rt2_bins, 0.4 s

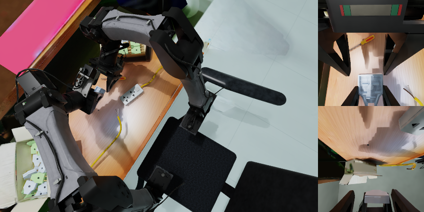R 376 -61 126, -3 78 -63, -100 -4 0, 57. L 368 -23 140, 1 -54 -84, -100 -3 1, 36. Camera 87 -2 698, 11 -17 -98, -86 -52 0

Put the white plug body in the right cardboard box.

0 128 128 129 128 128 128 93 128 128 128 128 128 128 164
